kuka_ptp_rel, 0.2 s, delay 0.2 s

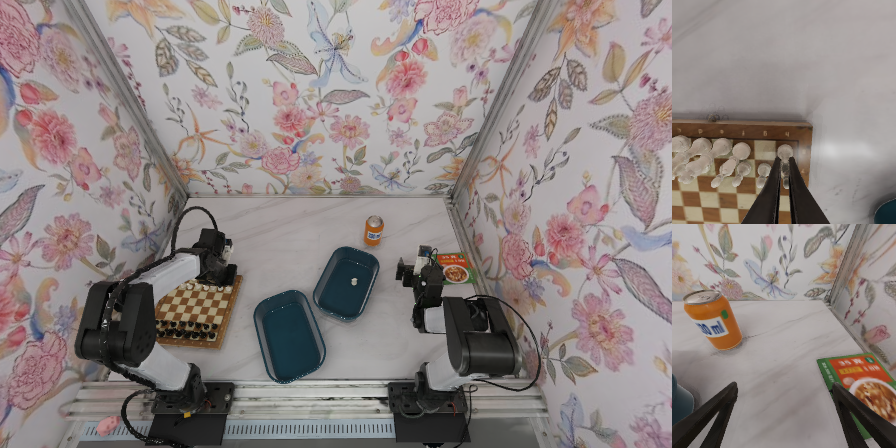R joints -2 89 16 53 4 -1, 369 -328 89, 94 -10 -34, -9 -99 4, 95. L joints -4 93 53 -34 -1 0, 327 286 45, 28 0 -96, -6 -100 -2, 10. Camera -120 -60 882, 63 -1 -77, 0 -100 1

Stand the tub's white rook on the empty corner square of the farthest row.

L: PTP_REL {A1 -0.07, A2 -0.31, A3 -0.04, A4 -0.02, A5 -0.06, A6 -0.34}
L: GRIP(23.6)
